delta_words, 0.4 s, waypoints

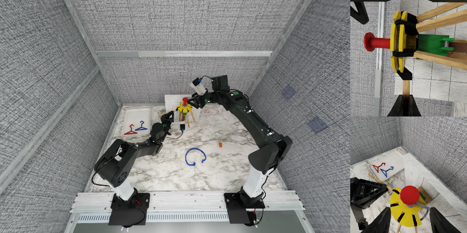R 94 461 516, -72 50 48, 56 0 83, 54. L -18 559 494, 37 -11 92, 7 99 9, 9. Camera 796, 0 77 64, 100 0 0

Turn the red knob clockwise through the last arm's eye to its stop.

R left 17 down 11 away 13 tipaway 1 cw 1 open 1 L down 1 tipaway 0 close 9
